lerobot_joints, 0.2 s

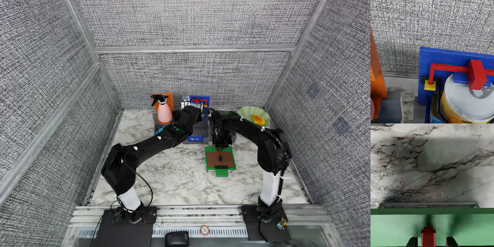R joints 28 112 90 -70 0 29, 323 -133 94, 0 -1 -100, -2 -100 1, 24. L joints -42 96 76 1 -38 -18, 435 49 292, 96 -5 -26, -2 -99 10, 93. Camera -156 56 856, 66 1 -75, -1 -100 -2
{"right_j1.pos": 27.9, "right_j2.pos": 111.9, "right_j3.pos": 90.3, "right_j4.pos": -69.5, "right_j5.pos": 0.5, "right_j6.pos": 29.0, "right_grip.pos": 25, "left_j1.pos": -42.2, "left_j2.pos": 96.4, "left_j3.pos": 76.0, "left_j4.pos": 1.1, "left_j5.pos": -37.9, "left_j6.pos": -18.3, "left_grip.pos": 99}

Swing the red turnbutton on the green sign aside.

{"right_j1.pos": 28.0, "right_j2.pos": 111.7, "right_j3.pos": 90.0, "right_j4.pos": -69.4, "right_j5.pos": 0.5, "right_j6.pos": 29.1, "right_grip.pos": 14, "left_j1.pos": -42.2, "left_j2.pos": 96.4, "left_j3.pos": 76.0, "left_j4.pos": 1.1, "left_j5.pos": -37.9, "left_j6.pos": -18.3, "left_grip.pos": 100}
